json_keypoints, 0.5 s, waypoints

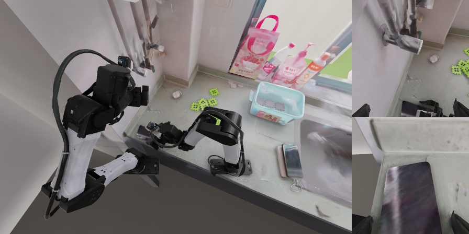R 163 171 13, 33 78 -54, 92 -40 0, 90. L 191 193 377, 81 -5 -59, -10 -99 -4, 92. Camera -175 29 828, 49 2 -87, 1 -100 -1
{"right": {"points": [123.3, 78.2, 77.2, 112.6, 193.2, 13.2, 213.9, 149.4, 12.7]}, "left": {"points": [94.5, 199.0, 447.6, 185.8, 137.2, 374.3, 196.6, 248.4, 379.2]}}

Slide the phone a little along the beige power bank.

{"right": {"points": [123.7, 79.4, 86.0, 112.9, 194.0, 20.7, 215.1, 148.6, 19.8]}, "left": {"points": [94.6, 199.0, 447.4, 185.8, 137.2, 374.0, 196.6, 248.4, 379.0]}}
